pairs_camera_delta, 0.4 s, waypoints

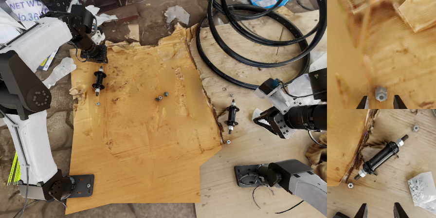R 312 29 427, -20 8 98, 82 -52 21, 32. L -293 -232 645, 2 11 99, 99 10 -4, 31. Camera 547, 1 -35 -94

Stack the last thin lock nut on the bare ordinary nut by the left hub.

R: position x=+0 y=+0 z=+0 rotation rx=+0.0 ry=+0.0 rz=+0.0 grip=+1 | L: position x=+0 y=-27 z=-69 rotation rx=+4.6 ry=+1.1 rz=+1.0 grip=-1
